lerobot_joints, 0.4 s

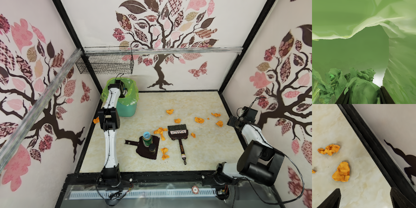R joints -30 78 46 -19 0 0, 309 -488 132, 55 -33 -77, -51 -86 0, 70. L joints 3 146 141 -73 10 5, 532 298 78, 18 -15 -97, -9 -99 13, 39. Camera -125 56 888, 63 0 -77, -2 -100 -1
{"right_j1.pos": -30.4, "right_j2.pos": 77.6, "right_j3.pos": 46.3, "right_j4.pos": -18.6, "right_j5.pos": 0.1, "right_j6.pos": 0.4, "right_grip.pos": 76, "left_j1.pos": 2.8, "left_j2.pos": 146.3, "left_j3.pos": 140.6, "left_j4.pos": -73.5, "left_j5.pos": 9.8, "left_j6.pos": 5.4, "left_grip.pos": 43}

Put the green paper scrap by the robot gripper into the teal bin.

{"right_j1.pos": -30.4, "right_j2.pos": 77.6, "right_j3.pos": 46.3, "right_j4.pos": -18.6, "right_j5.pos": 0.1, "right_j6.pos": 0.4, "right_grip.pos": 76, "left_j1.pos": 3.2, "left_j2.pos": 145.4, "left_j3.pos": 140.8, "left_j4.pos": -75.2, "left_j5.pos": 10.5, "left_j6.pos": 5.0, "left_grip.pos": 0}
